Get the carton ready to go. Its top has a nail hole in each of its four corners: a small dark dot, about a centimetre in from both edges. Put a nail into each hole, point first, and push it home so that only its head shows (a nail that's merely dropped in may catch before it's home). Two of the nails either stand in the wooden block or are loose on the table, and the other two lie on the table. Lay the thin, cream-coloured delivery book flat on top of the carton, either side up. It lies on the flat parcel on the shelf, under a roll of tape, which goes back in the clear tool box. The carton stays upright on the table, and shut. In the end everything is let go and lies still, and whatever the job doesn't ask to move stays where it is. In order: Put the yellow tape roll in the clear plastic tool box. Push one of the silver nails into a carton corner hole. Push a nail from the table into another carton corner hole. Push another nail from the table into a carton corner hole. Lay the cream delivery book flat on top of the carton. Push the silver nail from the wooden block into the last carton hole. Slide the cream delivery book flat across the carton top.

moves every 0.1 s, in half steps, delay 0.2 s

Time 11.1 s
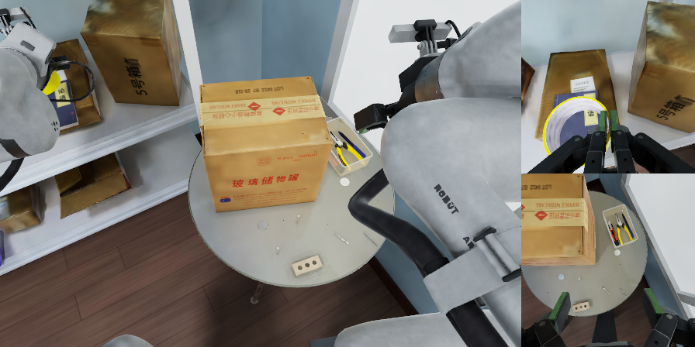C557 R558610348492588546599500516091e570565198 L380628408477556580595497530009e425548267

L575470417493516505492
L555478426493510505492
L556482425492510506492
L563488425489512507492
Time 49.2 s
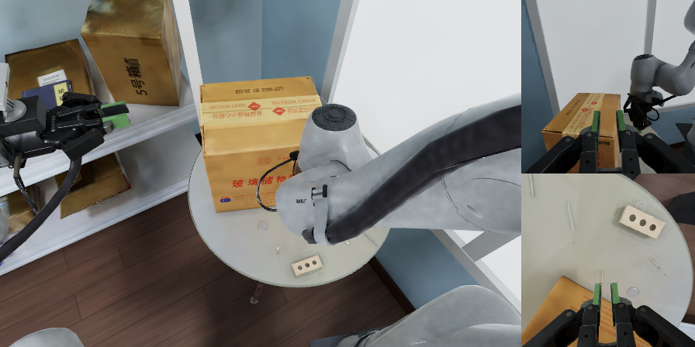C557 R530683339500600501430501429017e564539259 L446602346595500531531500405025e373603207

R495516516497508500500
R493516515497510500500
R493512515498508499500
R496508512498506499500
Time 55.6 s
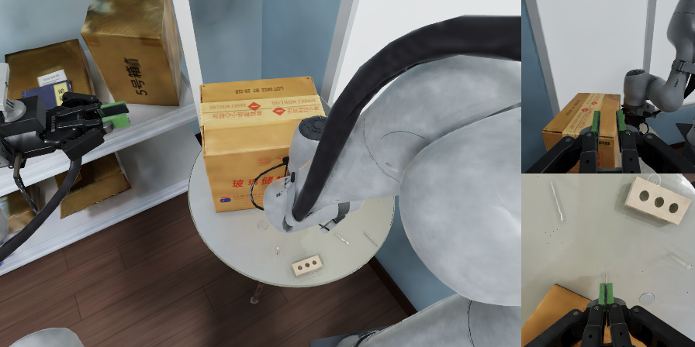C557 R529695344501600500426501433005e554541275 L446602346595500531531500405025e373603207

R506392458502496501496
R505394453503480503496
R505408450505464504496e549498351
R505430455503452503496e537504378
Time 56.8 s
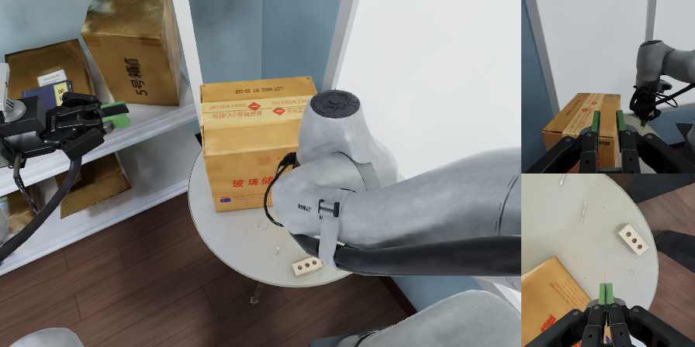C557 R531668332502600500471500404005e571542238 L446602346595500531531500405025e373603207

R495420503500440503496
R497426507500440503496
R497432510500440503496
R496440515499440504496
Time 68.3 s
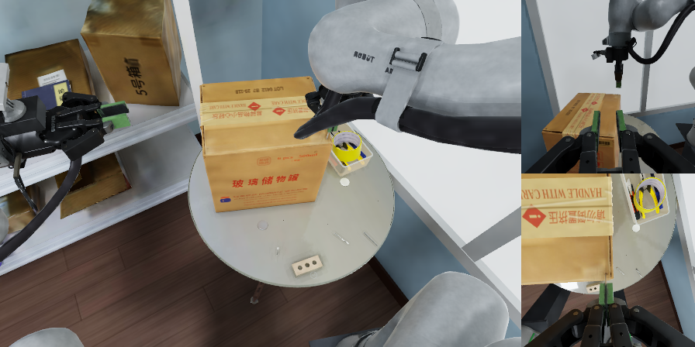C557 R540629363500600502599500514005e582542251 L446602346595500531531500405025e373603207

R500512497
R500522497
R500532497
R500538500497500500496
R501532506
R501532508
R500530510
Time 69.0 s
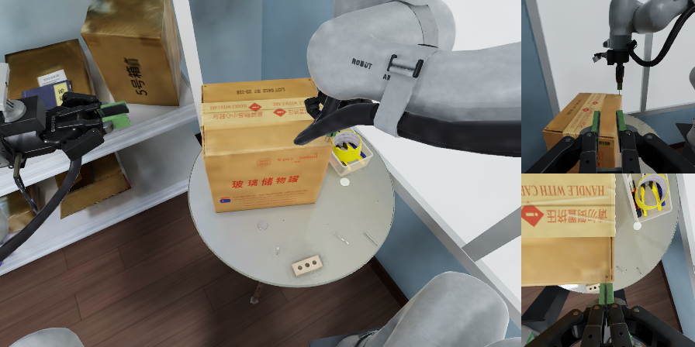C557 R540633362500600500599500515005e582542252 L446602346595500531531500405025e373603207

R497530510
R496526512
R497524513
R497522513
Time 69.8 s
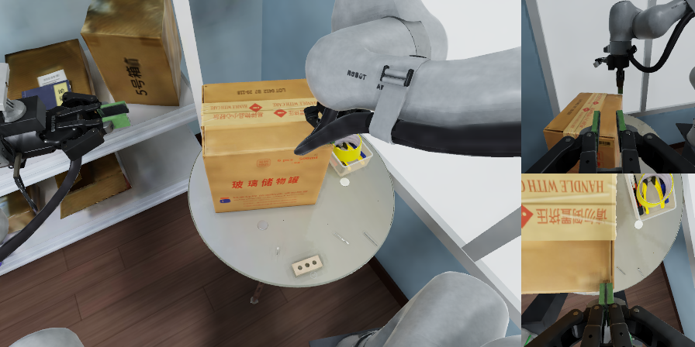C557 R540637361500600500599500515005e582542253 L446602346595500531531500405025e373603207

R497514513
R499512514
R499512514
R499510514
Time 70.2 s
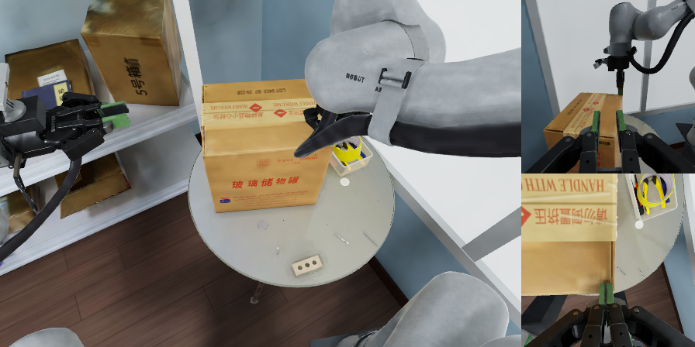C557 R540638361500600500599500515005e581542253 L446602346595500531531500405025e373603207

R497508513
R497506510
R497506507
R497506507
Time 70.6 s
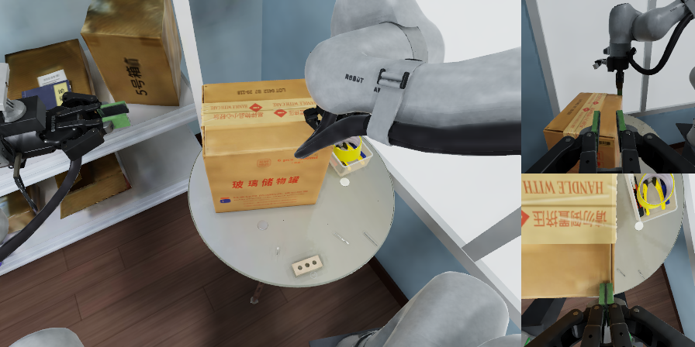C557 R540639362500600500599500515005e581541253 L446602346595500531531500405025e373603207

R496506505
R496504505
R497504503
R497504503
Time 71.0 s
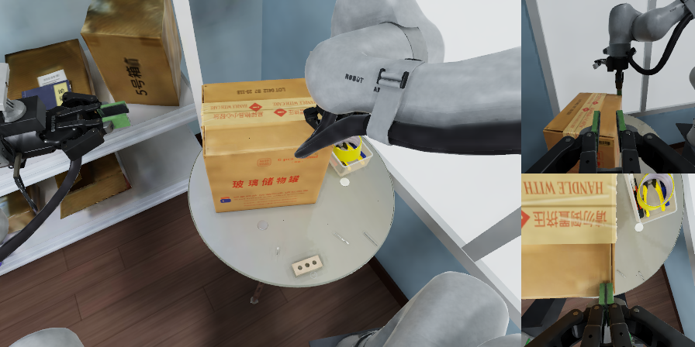C557 R540639363500600501599500515005e581541254 L446602346595500531531500405025e373603207

R497504503
R497504503
R497504503
R497504500
R497504500
R497504500
R497504500
R497504500
R498508499
R498510499
R498510499
R498510499
R498510499
R498510499
R498510499
R498510499
R498510499
R497510497
R498510499
R498510499
R497510497
R497510497
R498510499
R498510499498500499514
R497510497498500499510
R497510497498500499508
R497510495
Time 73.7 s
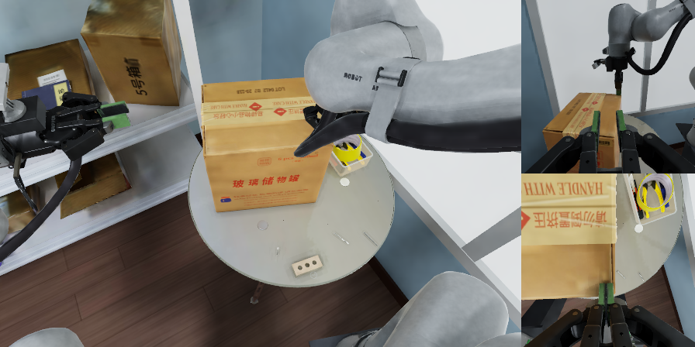C557 R540639364500600501599500515015e581541254 L446602346595500531531500405025e373603207

R498510493
R499510492
R499510492
R499510492
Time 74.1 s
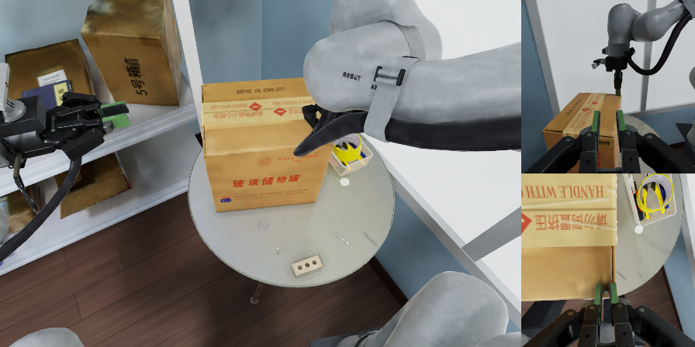C557 R540639364500600501599500515014e581541254 L446602346595500531531500405025e373603207

R499510492
R499510492
R499510492
R499510492
R503476490
R507442485
R532446467497494500500
R553452448497488500500
R568466432499484502500
R579488422502480501500
R581506416502476501500
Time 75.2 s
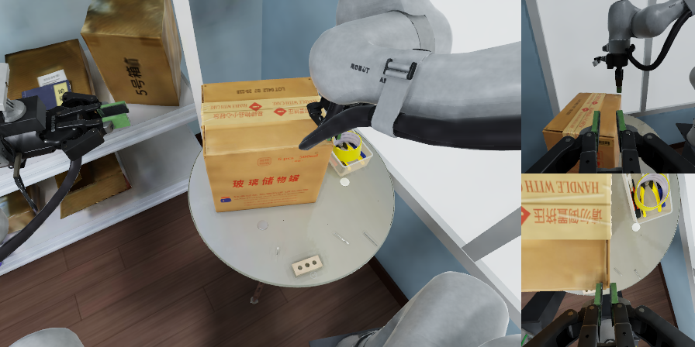C557 R544635362500600499598500519014e583542251 L446602346595500531531500405025e373603207

R577518415502474501500
R568532419502476501500
R562542424503476503500
R556550432503478503500
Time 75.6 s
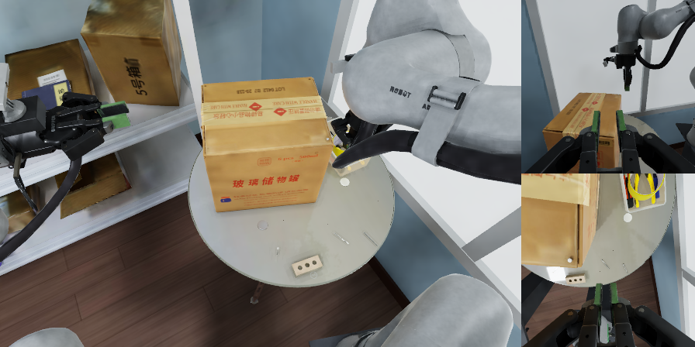C557 R555640353500600498595500530014e590546243 L446602346595500531531500405025e373603207

R551558441506480502500e534538427
R544562449507482503500
R543564453507482501500
R541566456507482501500
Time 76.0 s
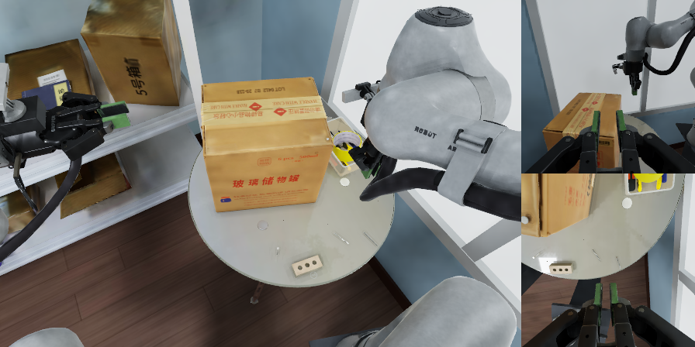C557 R563650345500600497592501540014e594549237 L446602346595500531531500405025e373603207

R537568461507482501500
R533568462506484502500
R535570464506484502500
R535572467506482502500
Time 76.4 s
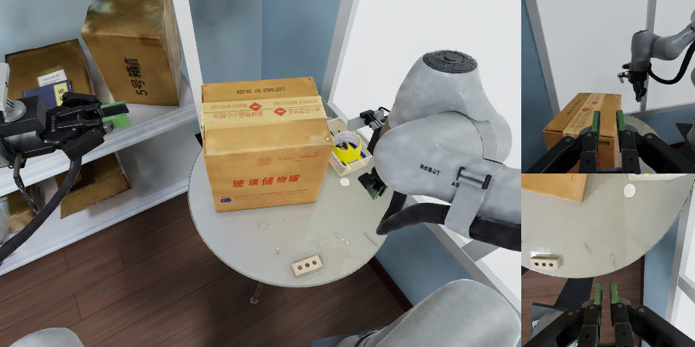C557 R569662340500600497588501547014e595550234 L446602346595500531531500405025e373603207

R536574468506482499500
R535576469506482499500
R536578472504484498500
R533574475504484498500
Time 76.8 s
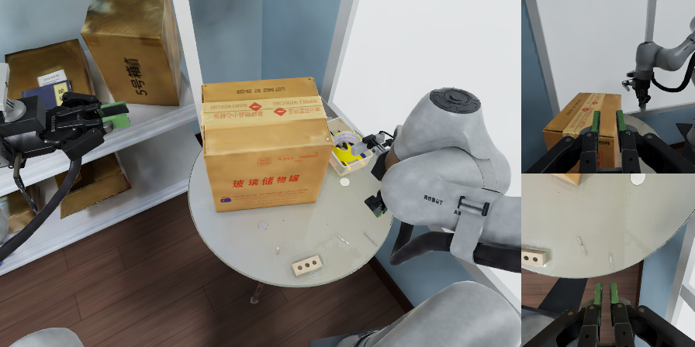C557 R574675335499600499584502555014e594549236 L446602346595500531531500405025e373603207

R525554482503488497500
R519546487501492498500
R512540494501494498500
R507536498501494498500
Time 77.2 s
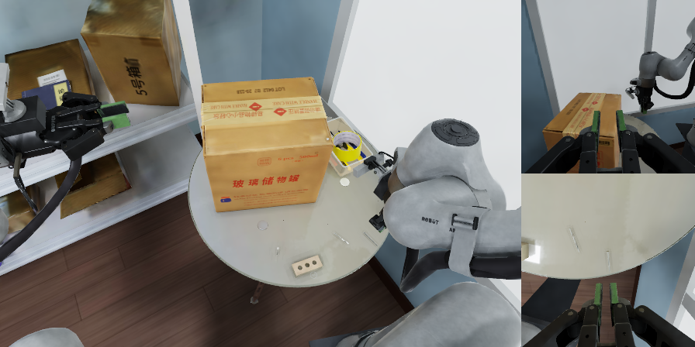C557 R578685332499600499580502560014e592547242 L446602346595500531531500405025e373603207

R504532498503494497500e496492543
R503528500503494497500e498494537
R500522500
R497516500
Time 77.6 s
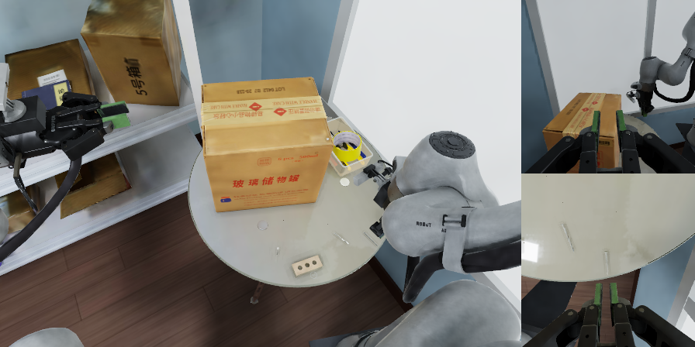C557 R579691331499600499579501562014e589545249 L446602346595500531531500405025e373603207

R496514502
R496514502
R496514502
R494508501
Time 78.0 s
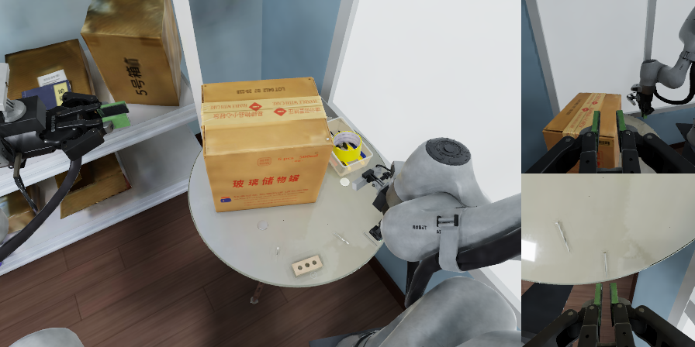C557 R580694331500600500579500562014e588544255 L446602346595500531531500405025e373603207

R494502501e510504500
R492498501
R490494502
R491492505
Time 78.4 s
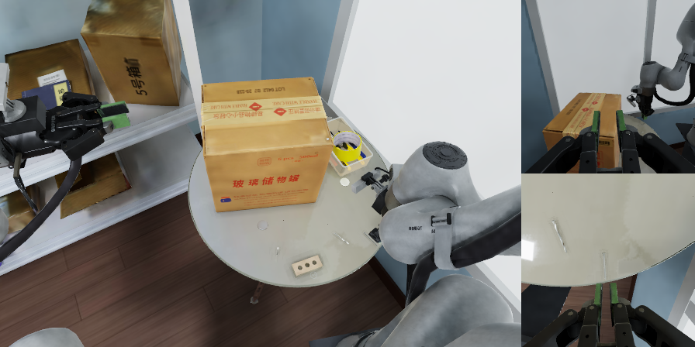C557 R580696331501600499578500562014e586543258 L446602346595500531531500405025e373603207

R491492505
R491492505
R491492505
R492494504
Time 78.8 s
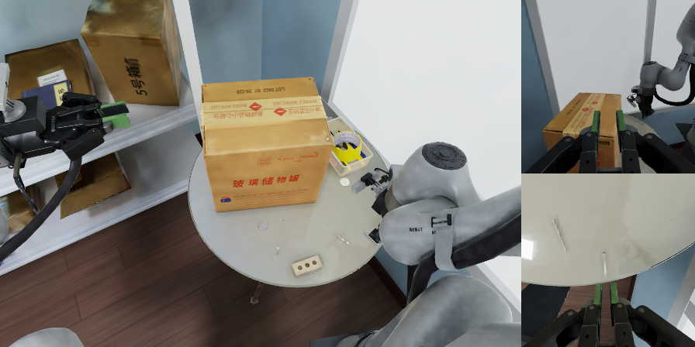C557 R580696331501600500578499563014e587543258 L446602346595500531531500405025e373603207

R494496501
R498498496
R499500494
R499502494
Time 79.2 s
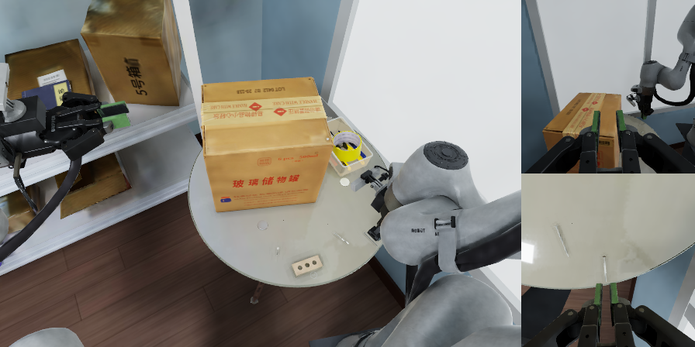C557 R579695332499600501578500562014e588544256 L446602346595500531531500405025e373603207

R501502496
hold
hold
hold
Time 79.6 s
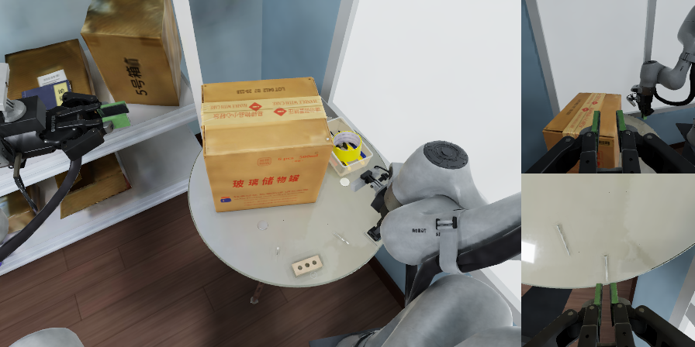C557 R579695331499600500578500562014e589544257 L446602346595500531531500405025e373603207

hold
R490516512
R483528525
R478534534
R491528534499498494500
R507526536500496490500
R517522537503496490500
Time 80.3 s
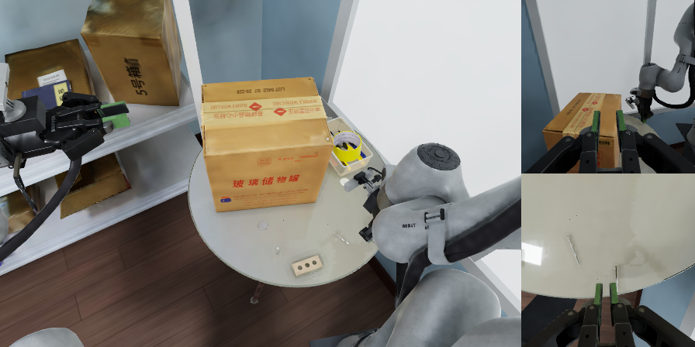C557 R573699332495600499579505561014e586544265 L446602346595500531531500405025e373603207

R517518537505496491500
R517512539506496492500
R513506541508496494500e495506532
R514498540509498495500
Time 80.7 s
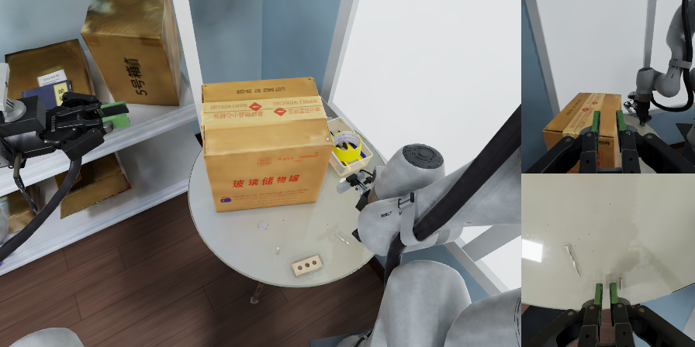C557 R572704333497600496578504562014e581543275 L446602346595500531531500405025e373603207

R512500539510500498500
R508502538510500500500
R505504538510502500500
R503500538509502502500
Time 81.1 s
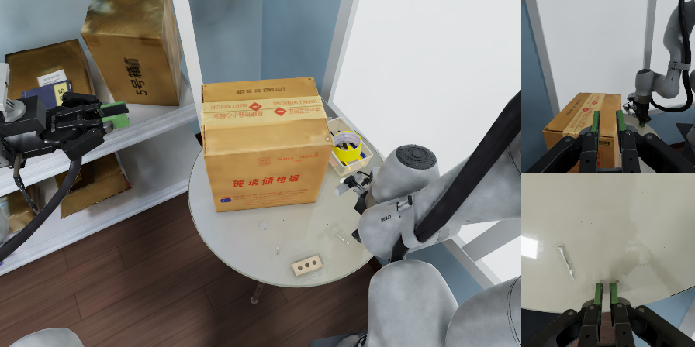C557 R573706333500600496578502563014e580544279 L446602346595500531531500405025e373603207

R501496540509502502500
R500500500500500500500
hold
R500490500
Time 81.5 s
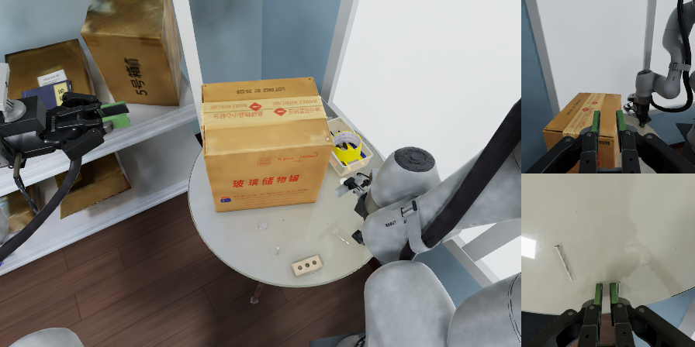C557 R574707333501600496578502563014e581545280 L446602346595500531531500405025e373603207

R500490500
R502490501e482492490
R509490508
R511490512
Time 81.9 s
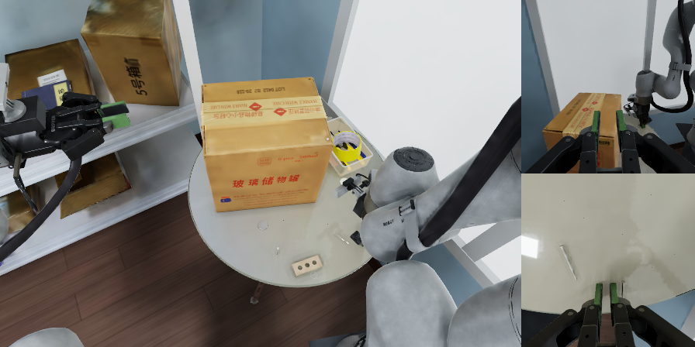C557 R572707332500600495578503562014e581544279 L446602346595500531531500405025e373603207

R513490513
R514490514
R514492514
R513492513
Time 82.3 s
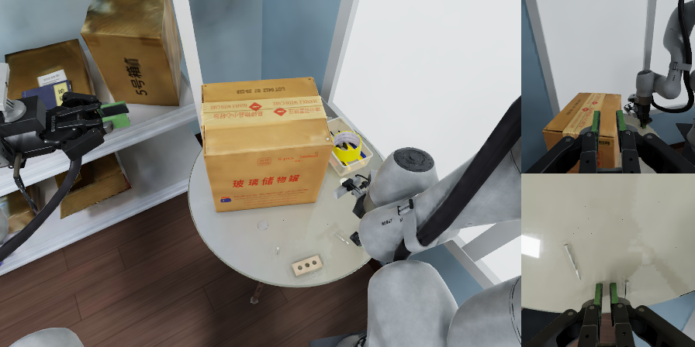C557 R572706332499600494578504562014e581544279 L446602346595500531531500405025e373603207

R508494512
R502496510
R501498508
R498500506
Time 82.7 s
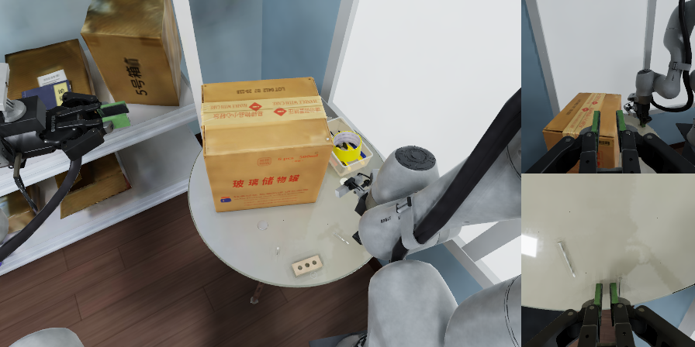C557 R574706333501600495578502563014e579544278 L446602346595500531531500405025e373603207

R496500505
R496500502
hold
hold
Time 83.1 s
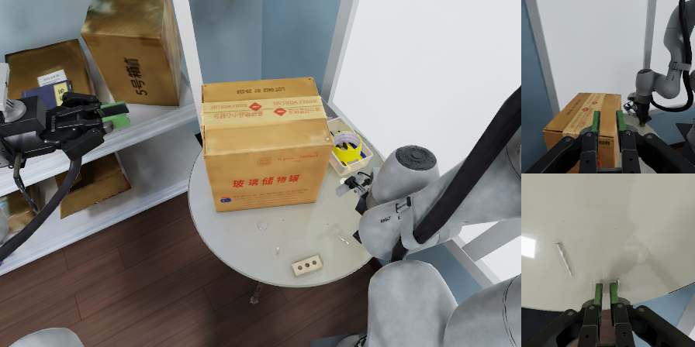C557 R574705333501600496578501563014e578543278 L446602346595500531531500405025e373603207

R499488502502500501500
R499476502504500501500
R506472505
R516476503504500495500
R520484501
R517492501501500498500
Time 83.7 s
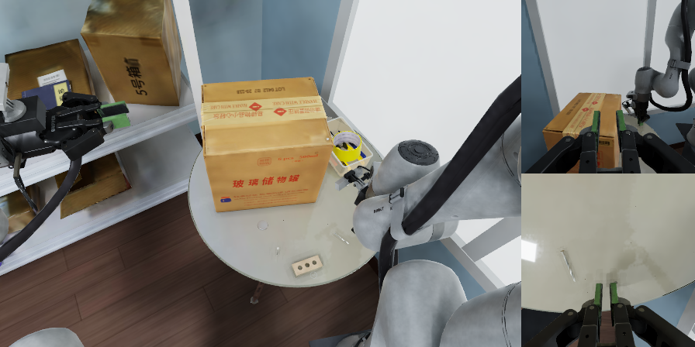C557 R573701337500600500578500563014e576542275 L446602346595500531531500405025e373603207

R512496502
R508496506501498498500
R507494511
R507494511e517502495
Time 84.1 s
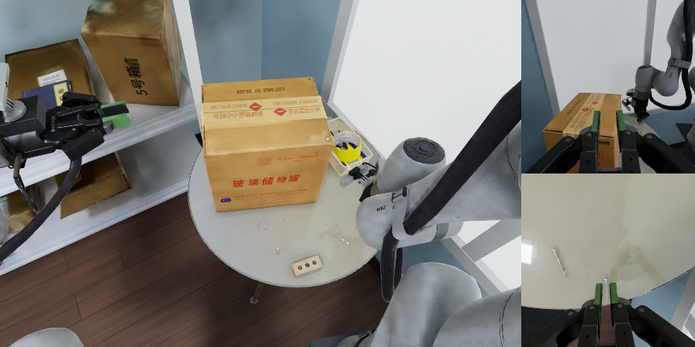C557 R575700338501600501578498563014e575542274 L446602346595500531531500405025e373603207

R506496508e519504495
R504498501
hold
R494502495
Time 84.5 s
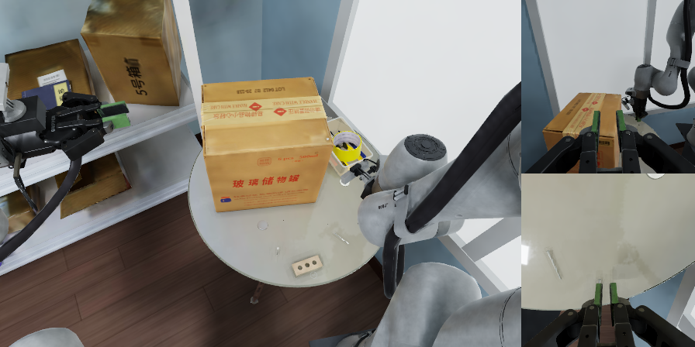C557 R577699340502600503577496564014e575542273 L446602346595500531531500405025e373603207

R494502495
R494502495
R494502495
R495500496
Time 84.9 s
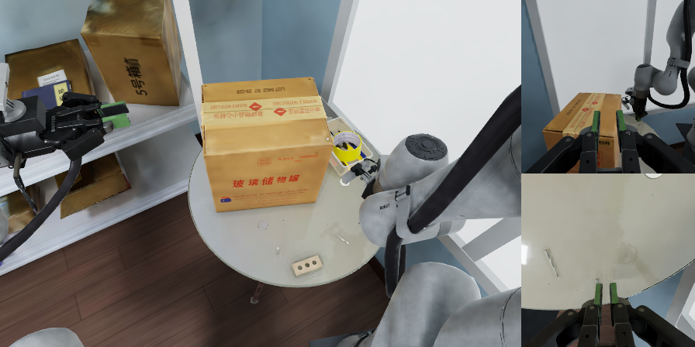C557 R577699340502600502577497564014e576542273 L446602346595500531531500405025e373603207

R497500497
hold
hold
hold
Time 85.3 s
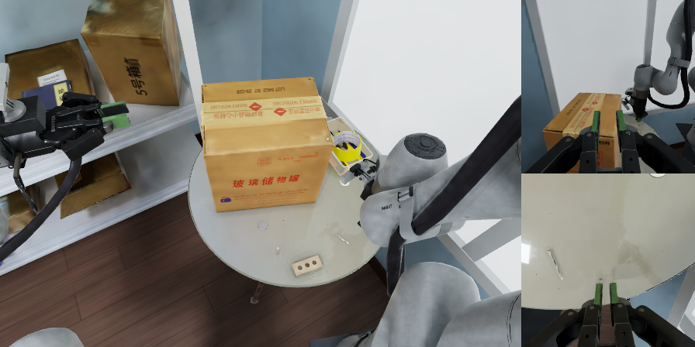C557 R576699340501600501577498563014e578542273 L446602346595500531531500405025e373603207

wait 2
R501504498
R500508497
R495510496
R491512498500498500500
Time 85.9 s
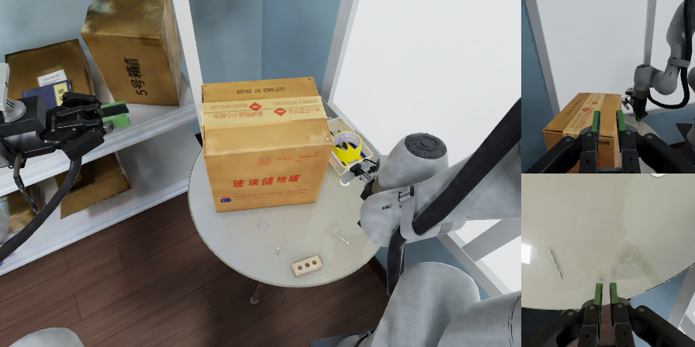C557 R576700339501600501578499563014e578542273 L446602346595500531531500405025e373603207

R492512501e495502519
R492510504502498501500
R494508508
R493508512
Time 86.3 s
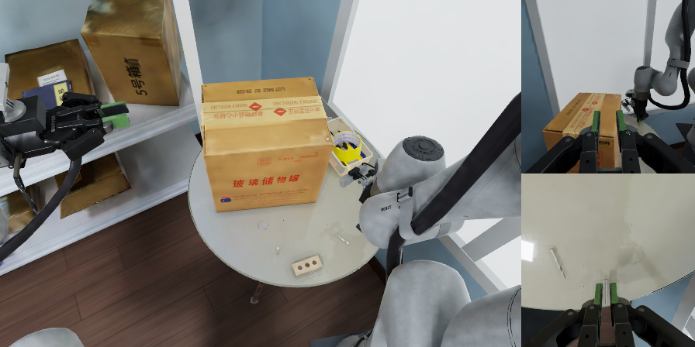C557 R575702337501600498577500563014e579543275 L446602346595500531531500405025e373603207

R491510514
R492510516506500502500
R490510518506500502500
R492508519506500502500
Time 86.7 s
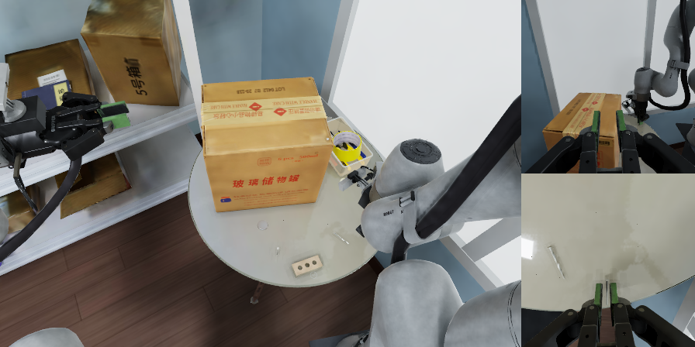C557 R576704336501600497577501564014e580544277 L446602346595500531531500405025e373603207

R491508521507500503500
R491508521507500503500
R491504524507500503500
R491500524507500503500
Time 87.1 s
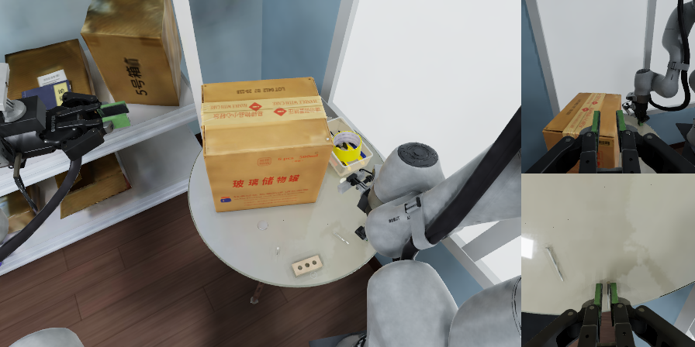C557 R576706336501600497577501564014e583545279 L446602346595500531531500405025e373603207

R490496525507500503500
R491492524507500503500
R491492524507500503500
R491492524507500503500
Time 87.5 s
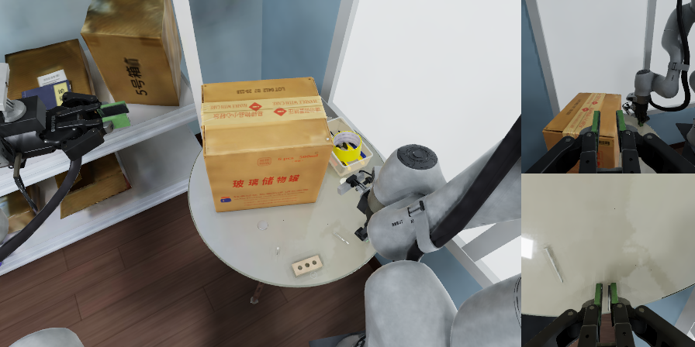C557 R576707336502600497577501564014e584546280 L446602346595500531531500405025e373603207

R491492524507500503500
R491492524507500503500
R491492524507500503500
R491492524507500503500
R492492519506500502500
R496494512
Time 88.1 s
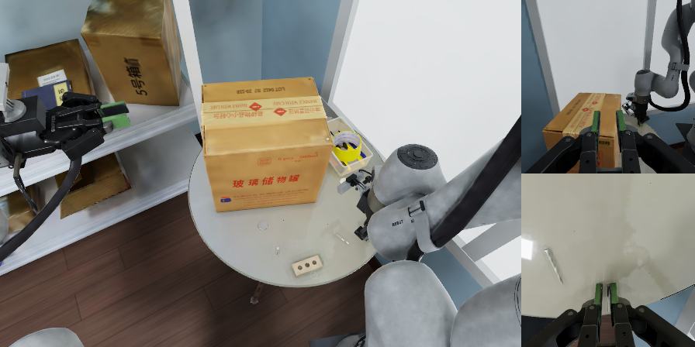C557 R575706337501600499577500564014e584546280 L446602346595500531531500405025e373603207

R498496506e503502503
Re503502503
hold
hold
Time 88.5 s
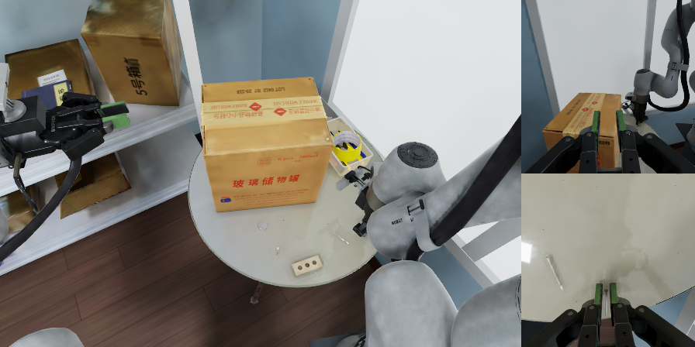C557 R574706339500600501577499564014e584546280 L446602346595500531531500405025e373603207

hold
hold
hold
hold
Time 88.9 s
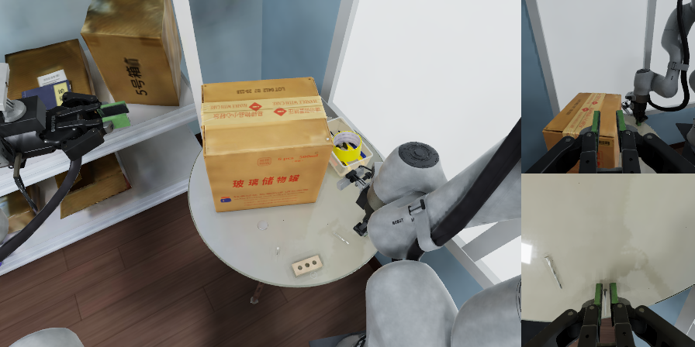C557 R574706339500600501577500564014e585546280 L446602346595500531531500405025e373603207

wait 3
R501502496
R501504496
R501506496
R501508496
R501508496
R501508498
R500508500
R500506503
